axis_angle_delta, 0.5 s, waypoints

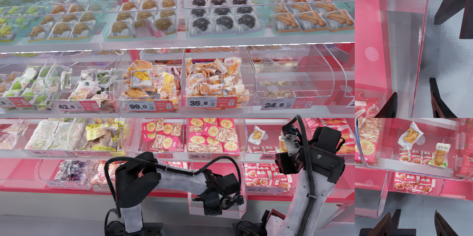R 170 -305 160, 63 -6 -77, 7 -99 13, 55. L 107 -60 -62, 14 -15 -98, -99 -1 -14, 43. Camera -240 34 750, 74 5 -67, 2 -100 -6

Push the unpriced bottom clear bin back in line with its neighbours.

right position: -0.8 -0.7 0.3; rotation: 0.78 -0.04 -0.62 9.5; gripper: 5.5
left position: 0.1 -1.9 0.7; rotation: -0.49 -0.06 -0.87 3.8; gripper: 3.8
